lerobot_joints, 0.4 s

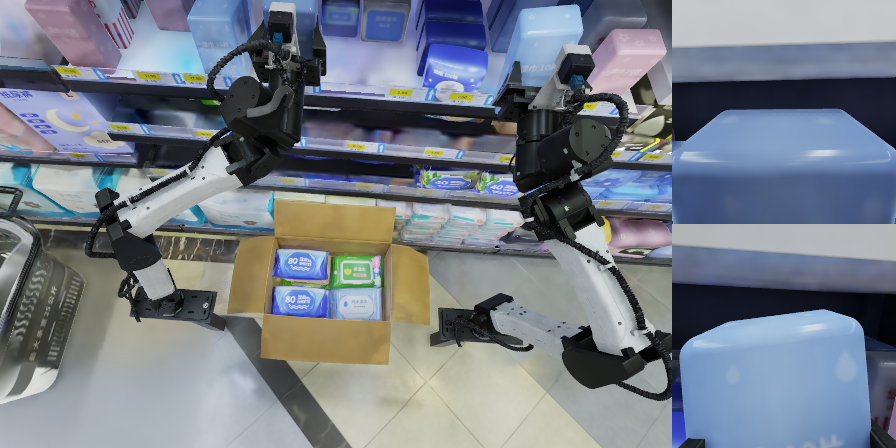R joints 29 63 78 1 31 -12, 330 -319 549, 97 -6 24, -7 -100 5, 72. L joints -57 104 111 23 -53 26, 370 79 562, 95 0 30, 1 -100 -2, 73. Camera -149 -21 966, 39 1 -92, 7 -100 2
{"right_j1.pos": 29.0, "right_j2.pos": 62.8, "right_j3.pos": 78.0, "right_j4.pos": 1.2, "right_j5.pos": 31.4, "right_j6.pos": -12.1, "right_grip.pos": 77, "left_j1.pos": -56.8, "left_j2.pos": 104.1, "left_j3.pos": 110.5, "left_j4.pos": 23.4, "left_j5.pos": -53.2, "left_j6.pos": 26.0, "left_grip.pos": 77}

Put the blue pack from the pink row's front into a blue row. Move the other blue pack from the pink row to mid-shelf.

{"right_j1.pos": 14.4, "right_j2.pos": 60.3, "right_j3.pos": 77.8, "right_j4.pos": 0.5, "right_j5.pos": 13.8, "right_j6.pos": -5.1, "right_grip.pos": 66, "left_j1.pos": -56.9, "left_j2.pos": 117.7, "left_j3.pos": 129.1, "left_j4.pos": 18.8, "left_j5.pos": -53.2, "left_j6.pos": 26.2, "left_grip.pos": 65}
